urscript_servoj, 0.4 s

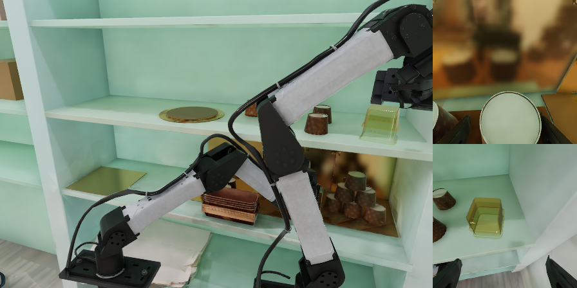R joints -82 68 105 -88 -53 -44, 161 -397 425, 85 -26 -47, -29 -96 0, 90. L joints -52 158 115 24 -38 -12, 506 -239 34, 95 -20 -24, -20 -98 1, 71. Camera -522 -154 553, 92 21 -34, 23 -97 0
servoj([-1.4240, 1.1823, 1.8281, -1.5424, -0.9191, -0.7765]) # right
rq_move(4) # right
servoj([-0.9007, 2.7636, 2.0147, 0.4193, -0.6643, -0.2121]) # left
rq_move(58) # left

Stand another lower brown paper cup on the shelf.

servoj([-1.4240, 1.1823, 1.8281, -1.5425, -0.9182, -0.7765]) # right
rq_move(3) # right
servoj([-0.8992, 2.7884, 2.0568, 0.4058, -0.6105, -0.1819]) # left
rq_move(56) # left
